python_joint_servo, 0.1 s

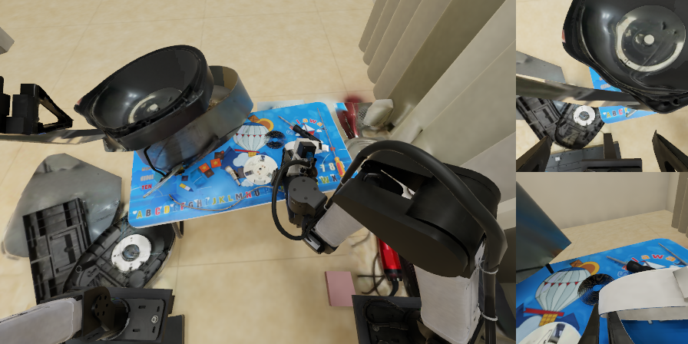R joints 46 129 38 83 39 16, 387 -57 52, 99 13 -10, 11 -97 -21, 6. L joints 13 78 98 -85 7 12, 273 351 299, 45 -1 -90, -1 -100 1, 92. Camera 63 2 542, 47 3 -88, 3 -100 -2
right.servo_j([0.811, 2.247, 0.671, 1.451, 0.680, 0.286])
right.gripper.move(0.006)
left.servo_j([0.219, 1.356, 1.709, -1.483, 0.121, 0.211])
left.gripper.move(0.092)

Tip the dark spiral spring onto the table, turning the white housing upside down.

right.servo_j([0.829, 2.292, 0.691, 1.493, 0.717, 0.260])
right.gripper.move(0.000)
